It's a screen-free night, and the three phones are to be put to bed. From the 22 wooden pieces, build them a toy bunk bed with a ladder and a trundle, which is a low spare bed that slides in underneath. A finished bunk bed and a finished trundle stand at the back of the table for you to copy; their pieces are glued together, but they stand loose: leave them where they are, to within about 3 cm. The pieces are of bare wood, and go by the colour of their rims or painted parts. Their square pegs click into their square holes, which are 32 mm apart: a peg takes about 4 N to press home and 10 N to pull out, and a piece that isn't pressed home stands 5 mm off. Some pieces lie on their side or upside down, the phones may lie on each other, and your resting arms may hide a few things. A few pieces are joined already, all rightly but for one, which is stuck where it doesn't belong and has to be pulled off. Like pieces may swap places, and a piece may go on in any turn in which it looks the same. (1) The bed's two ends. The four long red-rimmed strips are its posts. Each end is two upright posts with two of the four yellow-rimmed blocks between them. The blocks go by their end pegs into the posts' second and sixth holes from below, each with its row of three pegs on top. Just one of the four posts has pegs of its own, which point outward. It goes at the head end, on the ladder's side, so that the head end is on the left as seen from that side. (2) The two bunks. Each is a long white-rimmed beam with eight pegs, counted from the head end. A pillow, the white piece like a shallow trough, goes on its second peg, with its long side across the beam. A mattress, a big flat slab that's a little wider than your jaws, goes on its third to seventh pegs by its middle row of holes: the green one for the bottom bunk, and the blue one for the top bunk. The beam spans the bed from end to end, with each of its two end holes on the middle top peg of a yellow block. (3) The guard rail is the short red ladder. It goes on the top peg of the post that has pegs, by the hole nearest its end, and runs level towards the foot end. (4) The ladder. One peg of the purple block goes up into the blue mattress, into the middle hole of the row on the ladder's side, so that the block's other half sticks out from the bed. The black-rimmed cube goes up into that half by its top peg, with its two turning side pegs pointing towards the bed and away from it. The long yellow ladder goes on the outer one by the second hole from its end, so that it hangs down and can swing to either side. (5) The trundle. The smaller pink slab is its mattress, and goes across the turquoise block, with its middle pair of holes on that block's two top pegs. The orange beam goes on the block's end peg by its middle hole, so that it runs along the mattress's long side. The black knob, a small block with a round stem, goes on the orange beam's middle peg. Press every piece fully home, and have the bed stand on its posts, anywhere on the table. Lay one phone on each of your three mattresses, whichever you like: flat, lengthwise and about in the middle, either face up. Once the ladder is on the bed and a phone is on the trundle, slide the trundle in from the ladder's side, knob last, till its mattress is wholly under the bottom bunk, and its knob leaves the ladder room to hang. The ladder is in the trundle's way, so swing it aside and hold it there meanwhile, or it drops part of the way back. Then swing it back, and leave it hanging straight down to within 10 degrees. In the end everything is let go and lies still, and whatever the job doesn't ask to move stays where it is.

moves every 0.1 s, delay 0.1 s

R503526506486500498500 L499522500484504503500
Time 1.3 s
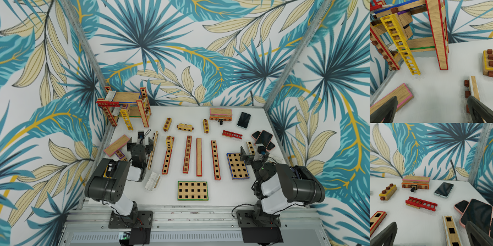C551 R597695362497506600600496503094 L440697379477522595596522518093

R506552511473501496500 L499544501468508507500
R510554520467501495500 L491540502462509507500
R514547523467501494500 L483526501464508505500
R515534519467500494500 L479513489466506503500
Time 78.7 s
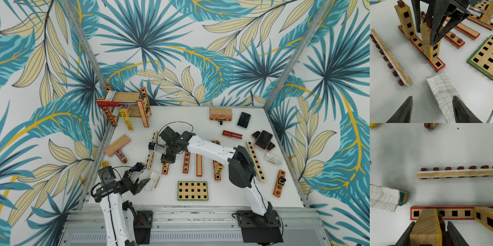C551 R476701347452587506512500599042 L456699325557558558571501429053

hold
R500502500
R500504500
R500505500500500499490
R499506500
R499504501
R499502501
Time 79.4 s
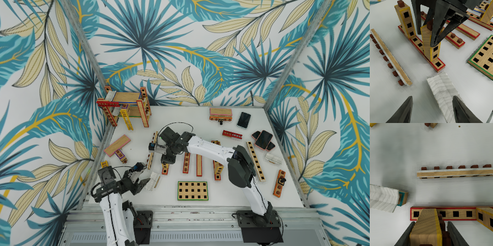C551 R476703347452588506512501599042 L456699325557558558571501429053

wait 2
R505512498499500496490
R511524495497500493490
R516533493496500490490
R521542490494500486490
R526547488493500483490
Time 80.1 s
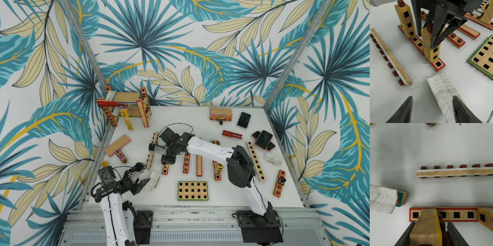C551 R476704347452588505512501599042 L456699325557558558571501430053

R531555486491500480490
R530554486492500480490
R530553486492500481490
R530553486492500481490
R529553486492500481490
R530553486492500481490
R530553486492500481490
R529553486491500481490
R529553486491500481490
R521539490494500486490
R513526493496500491490
R505510497498500496490
R497495500500500501490
R498496500
R499496500
R499496500
R499496499
R498496499
R499497500
R499496500
R499497500
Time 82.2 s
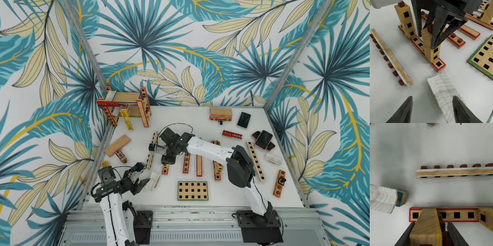C551 R476704347452588505512501599042 L456699325557558558571501430053

R499497499
R499498500
hold
hold
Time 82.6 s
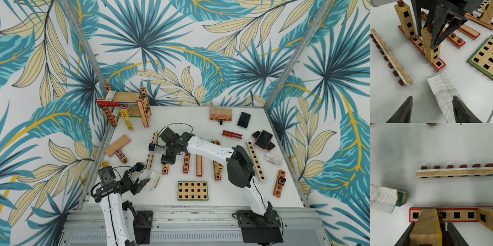C551 R476704347452588505512501599042 L456699325557558558571501430053

hold
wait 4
R500499500501500500523
R500499501501500500523
R500499501501500500521
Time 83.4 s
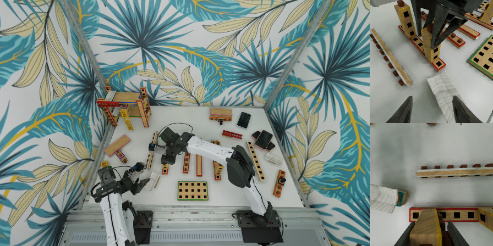C551 R476704347452588505512501599063 L456699325557558558571501430053

hold
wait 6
R508492499499500499500
R514483497499500498500
R518476497 L498495500485493497500
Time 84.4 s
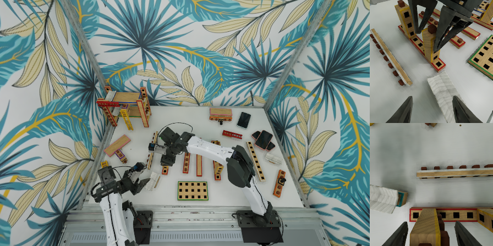C551 R476704347453588505512501599064 L456699325557558558571501430053

R520468499 L495490500469487494500
R524463504501502500500 L496481510461485495500
R527463508501503501500 L498479517458485496500
R540465517501506500500 L502482525458484501500
